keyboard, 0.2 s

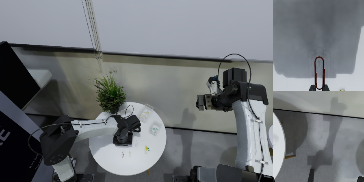R 345 495 390, 1 87 49, 100 -1 -1, 92. L -66 766 315, 2 100 7, 100 -2 -6, 9. Camera 806, 1 72 70, 100 -1 0

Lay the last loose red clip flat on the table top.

L> d1 f5 s1 x5
